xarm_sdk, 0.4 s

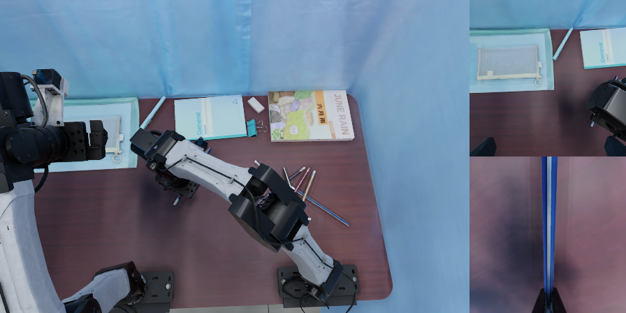R 243 106 38, -5 1 -100, -52 -86 2, 6. L 273 268 314, 50 -1 -87, -1 -100 1, 95. Camera 15 -13 867, 35 -2 -93, -4 -100 1
right.set_servo_cartesian([242.8, 106.2, 38.1, 179.0, 2.7, -31.2])
right.set_gripper_position(53)
left.set_servo_cartesian([273.4, 267.5, 313.5, 179.1, -29.9, 0.1])
left.set_gripper_position(850)

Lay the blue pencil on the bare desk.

right.set_servo_cartesian([249.1, 106.6, 30.2, 179.7, 1.1, -32.1])
right.set_gripper_position(0)
